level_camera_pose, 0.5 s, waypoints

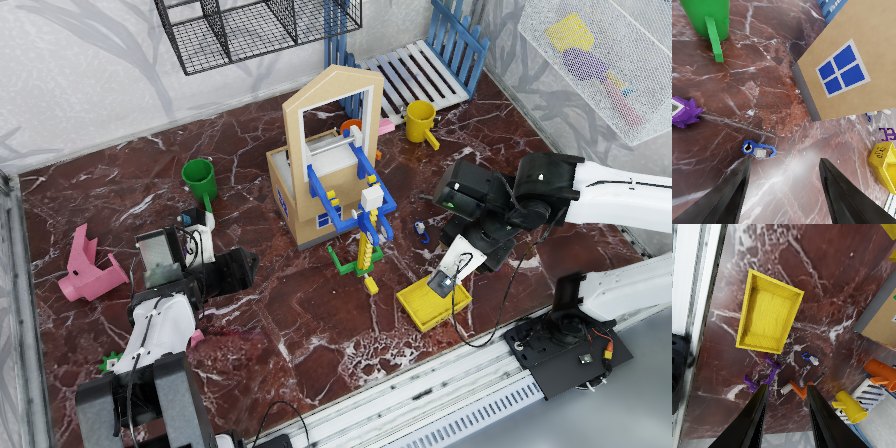R 203 726 380, -18 97 16, -76 -24 60, 40. L -176 784 387, 34 69 64, 90 -45 0, 70. Camera 857, 0 86 51, 100 0 0
R551682345482597516424476560040 L456696347534569564590455500070

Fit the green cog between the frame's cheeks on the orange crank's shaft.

R552685358457589517479472594041 L436702336501588547568465564072
